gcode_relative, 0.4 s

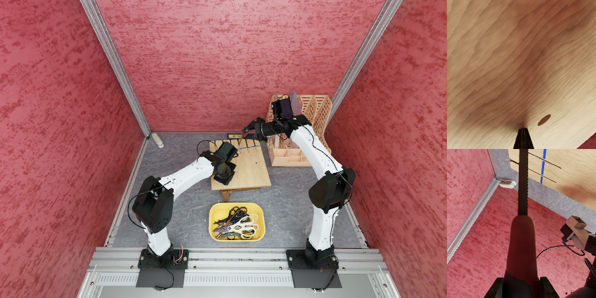R 439 -34 305, 22 83 -51, -86 -7 -50, 29. L 323 28 134, 27 -32 -91, 77 -49 40, 0. Camera -121 62 885, 63 0 -77, 0 -100 0

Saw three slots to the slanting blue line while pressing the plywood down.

T1 G91 G1 X11.6 Y1.3 Z-28.5 A0.0 B0.0 C0.0 S0.0
T2 G91 G1 X0.0 Y0.0 Z0.0 A0.0 B0.0 C-0.3 S0.0
